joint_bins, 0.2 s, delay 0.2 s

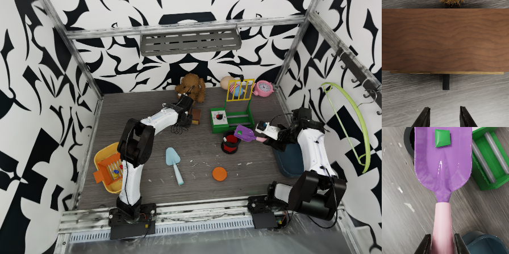R joints -21 65 53 -61 -29 -80, 238 -308 162, 39 36 -85, 85 -49 18, 23. L joints -35 120 90 -34 -9 -18, 434 59 70, 43 -10 -90, -22 -98 0, 29. Camera -181 50 940, 56 -3 -83, -8 -100 -2

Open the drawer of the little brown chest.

128 128 128 128 128 128 0 128 128 128 128 128 128 83
